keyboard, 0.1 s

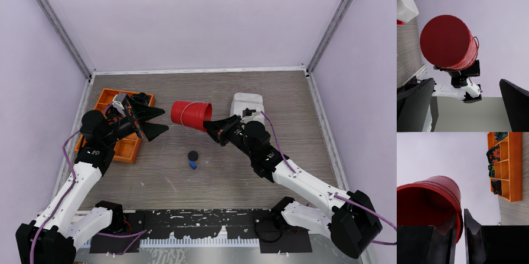R -2 688 414, -67 13 73, 5 99 -13, 7. L -138 624 397, 84 1 54, 1 -100 1, 90. Camera 952, -3 87 49, 100 4 0

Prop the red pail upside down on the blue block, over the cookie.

R> d1 x7
